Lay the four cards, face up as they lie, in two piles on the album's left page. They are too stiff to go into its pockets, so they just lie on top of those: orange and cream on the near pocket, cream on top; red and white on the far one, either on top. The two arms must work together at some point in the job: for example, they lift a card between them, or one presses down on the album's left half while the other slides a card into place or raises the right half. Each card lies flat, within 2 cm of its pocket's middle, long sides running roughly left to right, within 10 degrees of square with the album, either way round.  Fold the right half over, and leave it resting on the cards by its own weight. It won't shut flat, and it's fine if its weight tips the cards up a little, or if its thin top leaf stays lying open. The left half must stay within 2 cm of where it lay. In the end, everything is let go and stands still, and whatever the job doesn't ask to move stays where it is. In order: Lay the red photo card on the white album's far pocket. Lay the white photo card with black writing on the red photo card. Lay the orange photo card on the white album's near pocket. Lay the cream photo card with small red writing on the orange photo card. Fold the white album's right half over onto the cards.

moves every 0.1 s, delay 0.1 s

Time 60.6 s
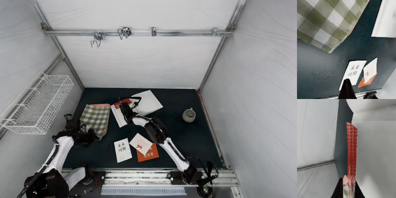C551 R444712408456539581520592467039 L418702328541586530567449554000

R506507494487500493500
R509513489486500493500
R510512486488500495500
R512507481489500496500
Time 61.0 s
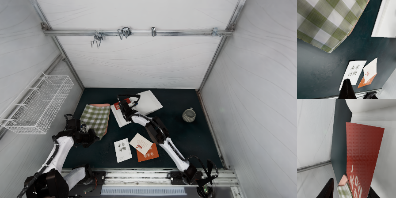C551 R445714407460548578525588459043 L418702328541586530567449554000

R514502477489500497500
R517497471486500494500
R518495468484499492500
R514485470482497489500
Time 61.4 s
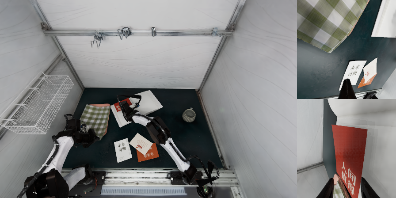C551 R449714401463558573530582451043 L418702328541586530567449554000

R511479473480495487500
R509470458483483484500 L499501498
R511465441487471482500 L499502497498499500500
R521482418486462476500 L510495489499501501500
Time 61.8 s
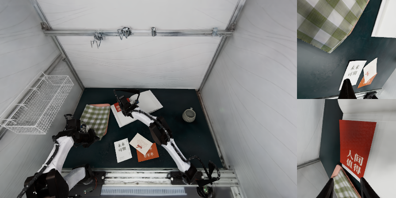C551 R450703394462569562543572446043 L418702328541586531567449554000

R524488409487458475500 L520488482499503502500
R525496406487457475500 L529487478501505502500
R527505405487457474500 L530492477501504502500
R529513407487458474500 L530502478501504502500
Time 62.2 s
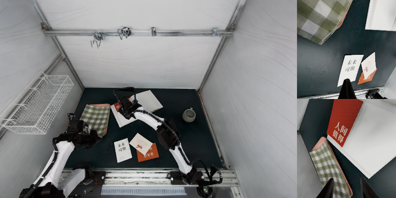C551 R454695370458582539575556465043 L426696324542584534572447544000

R531518408487459473500 L530512478501504502500
R531522410487460474500 L528524481502503502500
R531523413488461475500 L525529487504502501500
R529529417489463477500 L522534493505501501500
